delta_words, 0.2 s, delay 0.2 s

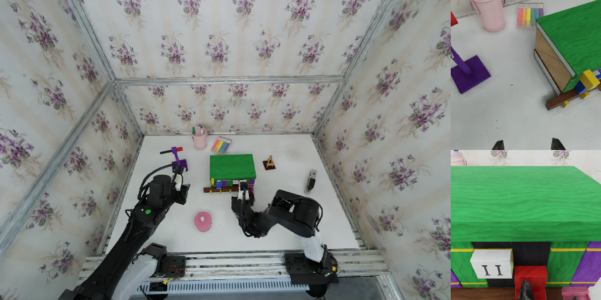R 79 820 442, -4 20 98, 100 0 4, 0. L -175 707 392, 27 59 76, 94 0 -33, 39. Camera 884, 0 77 64, 100 0 0

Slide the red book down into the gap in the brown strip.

R right 4 down 10 near 1 tipnear 1 tipright 1 L right 0 tipaway 0 open 1
